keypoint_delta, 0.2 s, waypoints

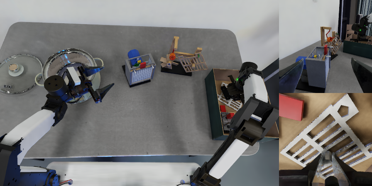R 534 828 386, 25 97 5, -21 0 98, 16. L -93 620 359, 86 3 51, 51 -1 -86, 83. Camera 852, 5 90 43, 100 -6 0

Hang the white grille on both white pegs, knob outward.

R500500501497499514504499483 L500500500502500496498500504
